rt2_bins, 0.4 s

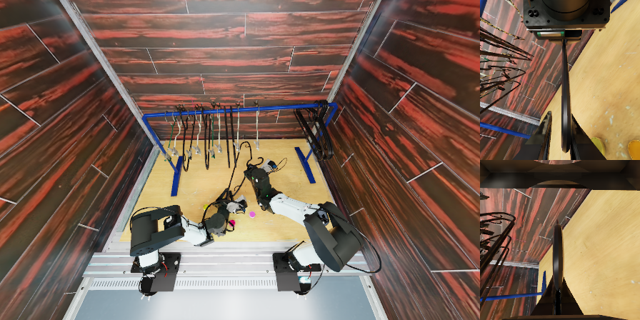R 403 -116 175, 94 20 -27, -13 -51 -85, 4. L 278 -4 135, 99 -16 -1, -9 -51 -85, 22. Camera -47 -63 796, 62 0 -79, -1 -100 0

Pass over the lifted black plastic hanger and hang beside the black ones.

0 128 126 130 124 128 131 255 83 134 142 102 137 148 181
